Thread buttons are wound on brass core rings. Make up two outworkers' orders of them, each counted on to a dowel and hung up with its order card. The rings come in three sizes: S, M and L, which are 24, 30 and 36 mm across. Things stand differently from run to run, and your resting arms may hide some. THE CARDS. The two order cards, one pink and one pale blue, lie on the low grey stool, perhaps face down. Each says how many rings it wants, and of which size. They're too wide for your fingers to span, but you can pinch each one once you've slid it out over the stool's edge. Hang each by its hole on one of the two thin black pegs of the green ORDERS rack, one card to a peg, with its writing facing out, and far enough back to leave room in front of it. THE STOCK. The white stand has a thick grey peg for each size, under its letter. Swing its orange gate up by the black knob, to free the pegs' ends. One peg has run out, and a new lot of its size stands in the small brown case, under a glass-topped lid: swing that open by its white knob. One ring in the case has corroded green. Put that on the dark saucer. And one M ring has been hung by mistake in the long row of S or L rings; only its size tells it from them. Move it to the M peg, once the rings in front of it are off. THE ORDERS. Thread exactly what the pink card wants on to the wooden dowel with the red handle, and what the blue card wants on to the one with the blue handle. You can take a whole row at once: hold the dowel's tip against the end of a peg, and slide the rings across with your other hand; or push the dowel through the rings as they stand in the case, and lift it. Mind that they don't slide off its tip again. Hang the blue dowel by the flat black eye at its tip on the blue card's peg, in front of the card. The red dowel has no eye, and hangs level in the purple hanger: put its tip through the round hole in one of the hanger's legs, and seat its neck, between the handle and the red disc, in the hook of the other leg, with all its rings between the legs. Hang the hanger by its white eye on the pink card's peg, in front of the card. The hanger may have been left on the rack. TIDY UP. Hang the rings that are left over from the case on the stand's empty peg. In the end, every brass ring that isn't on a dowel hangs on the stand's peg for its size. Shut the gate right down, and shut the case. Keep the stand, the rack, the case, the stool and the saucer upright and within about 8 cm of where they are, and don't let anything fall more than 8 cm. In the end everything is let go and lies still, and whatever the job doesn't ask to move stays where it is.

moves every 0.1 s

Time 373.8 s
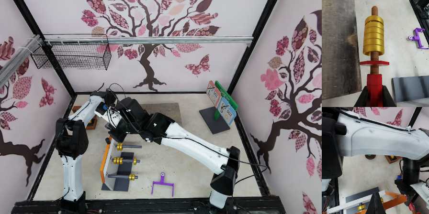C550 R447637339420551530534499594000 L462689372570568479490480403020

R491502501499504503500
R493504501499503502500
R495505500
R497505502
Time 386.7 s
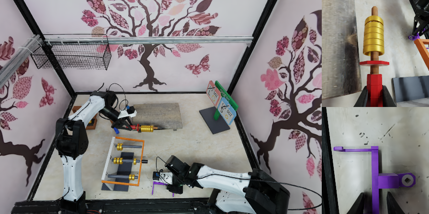C550 R509719308458591505511500599034 L462689372570568479490480403020

hold
hold
R500500500500500500466
R500500500500500500466
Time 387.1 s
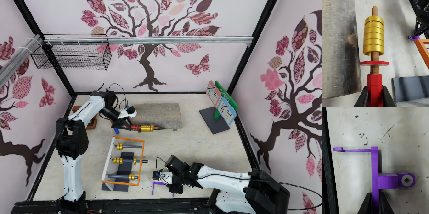C550 R509719308458591505511500599012 L462689372570568479490480403020

R500500500500500500486
R500500500500500500493
R500500500500500500493
R500500500500500500493
R504498498499500498493
R507496495498500496493
R510486494497500495493
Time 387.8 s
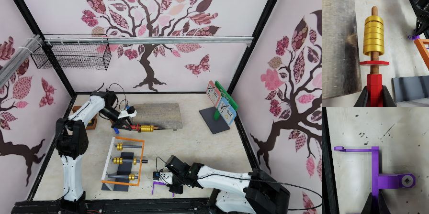C550 R510719307459591504511500599009 L462689372570568479490480403020

R513477494497500494493
R513466503503498494493
R513459514509496496493
R512468513509495496493
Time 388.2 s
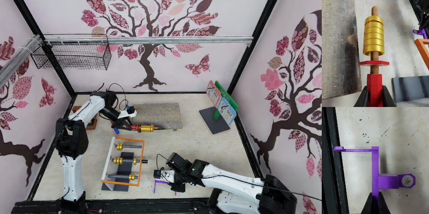C550 R512710309461592507510497599009 L462689372570568479490480403020

R517472518512494495493
R521473521515493494493
R520472524516494495493
R520467528519493497493
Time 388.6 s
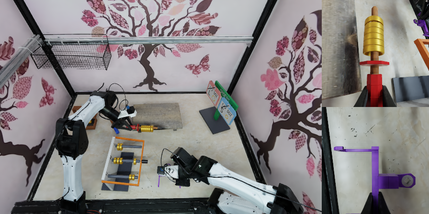C550 R517703315463591518506483598009 L462689372570568479490480403020

R521467530520493496493
R520470527519493496493
R519467528520493496493
R519465530521492496493
